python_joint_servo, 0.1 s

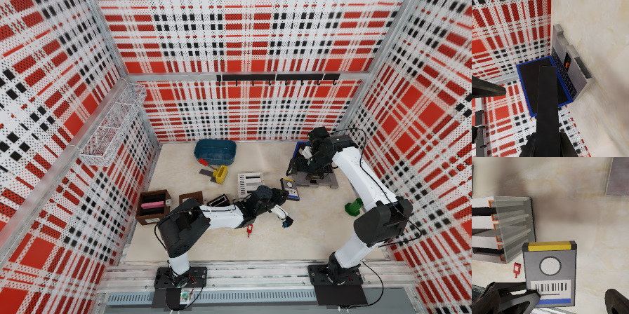R joints 13 96 100 -79 -16 17, 330 -181 226, 17 33 -93, 0 -94 -34, 90. L joints -57 101 54 29 0 101, 273 -127 166, 50 -81 -30, -1 34 -94, 15. Camera -138 87 896, 65 -1 -76, -1 -100 0
right.servo_j([0.221, 1.672, 1.741, -1.384, -0.275, 0.290])
right.gripper.move(0.090)
left.servo_j([-1.001, 1.760, 0.938, 0.508, 0.000, 1.755])
left.gripper.move(0.015)

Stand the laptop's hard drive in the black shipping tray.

right.gripper.move(0.091)
left.servo_j([-0.958, 1.580, 0.888, 0.246, 0.070, 1.623])
left.gripper.move(0.000)
